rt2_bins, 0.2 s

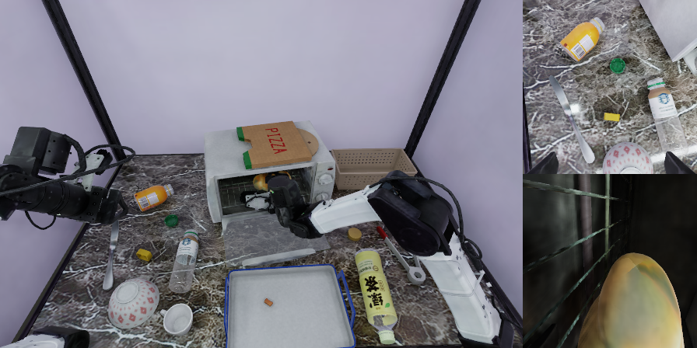R 471 -17 88, 95 17 -27, 27 5 96, 72. L 251 357 236, 56 -13 -82, -20 -98 1, 79. Camera -159 22 684, 75 0 -66, -2 -100 -2

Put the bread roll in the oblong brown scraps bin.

0 123 126 126 128 130 128 66 128 128 128 128 128 128 44
